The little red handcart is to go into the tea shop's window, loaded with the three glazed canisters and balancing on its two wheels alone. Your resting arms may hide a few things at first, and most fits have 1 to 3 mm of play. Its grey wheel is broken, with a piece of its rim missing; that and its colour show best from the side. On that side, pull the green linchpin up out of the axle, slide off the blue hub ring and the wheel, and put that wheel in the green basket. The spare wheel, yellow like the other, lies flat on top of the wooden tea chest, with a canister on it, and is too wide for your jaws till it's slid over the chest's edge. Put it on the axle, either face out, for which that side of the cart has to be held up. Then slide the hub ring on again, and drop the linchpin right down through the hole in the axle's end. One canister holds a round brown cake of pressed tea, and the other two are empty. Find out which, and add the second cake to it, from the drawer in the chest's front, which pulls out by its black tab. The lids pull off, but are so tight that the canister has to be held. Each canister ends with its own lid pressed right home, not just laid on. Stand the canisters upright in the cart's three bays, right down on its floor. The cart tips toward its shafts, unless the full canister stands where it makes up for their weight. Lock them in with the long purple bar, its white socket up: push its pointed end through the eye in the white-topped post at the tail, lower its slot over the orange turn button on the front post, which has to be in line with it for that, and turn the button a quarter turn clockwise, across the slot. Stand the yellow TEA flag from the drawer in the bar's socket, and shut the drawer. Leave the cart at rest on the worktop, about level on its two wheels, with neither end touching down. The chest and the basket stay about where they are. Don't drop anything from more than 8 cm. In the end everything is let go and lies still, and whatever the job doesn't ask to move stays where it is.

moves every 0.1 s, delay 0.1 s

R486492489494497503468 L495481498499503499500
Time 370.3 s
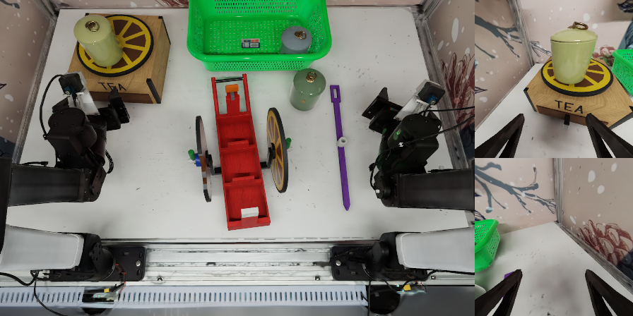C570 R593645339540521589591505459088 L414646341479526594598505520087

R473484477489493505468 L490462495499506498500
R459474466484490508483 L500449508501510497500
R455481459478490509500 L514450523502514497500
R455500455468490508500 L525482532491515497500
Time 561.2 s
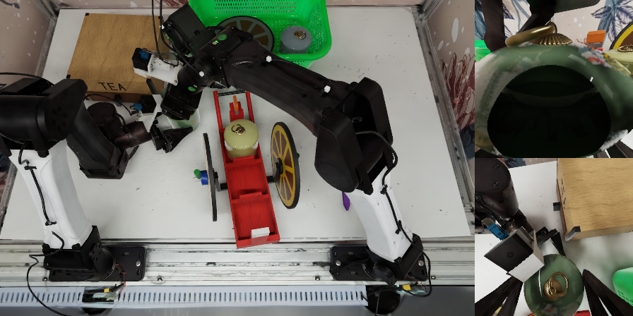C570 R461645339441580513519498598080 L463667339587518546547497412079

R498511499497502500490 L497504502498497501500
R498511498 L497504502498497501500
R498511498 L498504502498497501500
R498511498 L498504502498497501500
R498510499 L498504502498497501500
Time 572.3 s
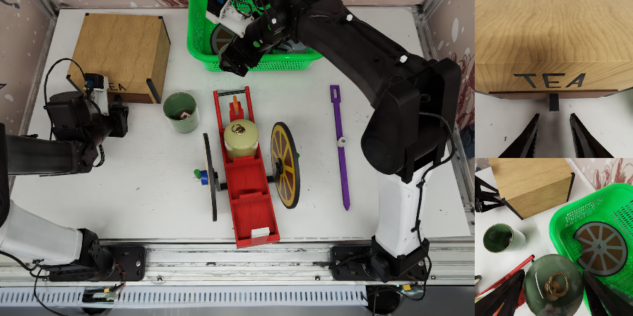C570 R496637362446580528545499589080 L419667344507563578600498492041

L499502516503498499500
L500503515502498499500
L500501512502498499500
L500499511502498500500
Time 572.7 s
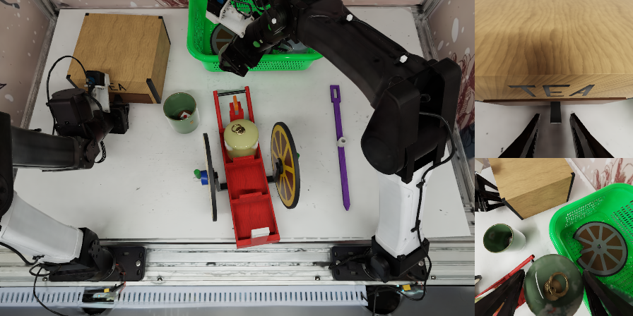C570 R496637362446580528545499589080 L419668346507562578600498493041

L499498509503498500500
L499498508503498500500
L499499507502498499500
L499500507
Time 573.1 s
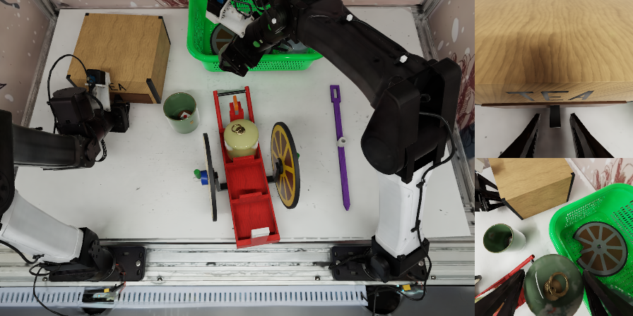C570 R495637363446580528545499589080 L419668347507561579600498493041

L499500506
L499499505
L500498502
hold
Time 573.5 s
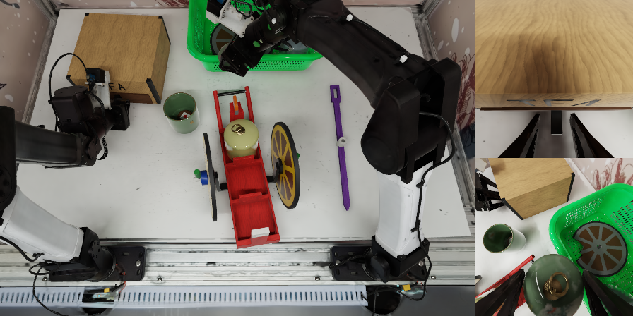C570 R495637363446580528545499589080 L419668348506561579600498494041

hold
hold
hold
L500500500500500500460
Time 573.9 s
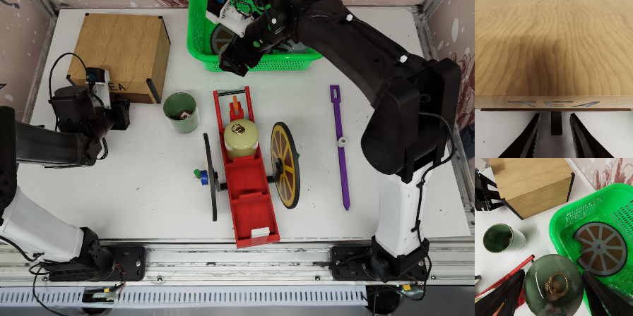C570 R495637363446580528545499589080 L419668349506560579600497494041

L500500500500500500460
L500500500500500500481
L499500500500500500489
L499500500500500500489
